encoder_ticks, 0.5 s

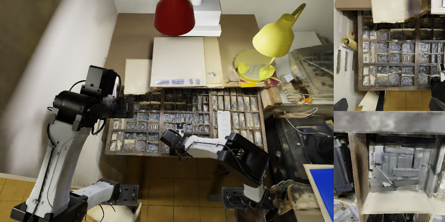R joints 57 117 62 -27 10 56, 221 3 -26, 22 4 -97, 2 -100 -4, 14. L joints -15 77 99 -84 -6 -14, 273 235 331, 48 -1 -88, 0 -100 1, 95. Camera -10 51 865, 45 2 -89, 2 -100 -1
2700,3374,2754,1745,2157,2681,14,1877,2922,3171,1091,1975,1890,95

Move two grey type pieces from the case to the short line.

2700,3377,2764,1734,2153,2684,0,1877,2922,3171,1091,1975,1890,95
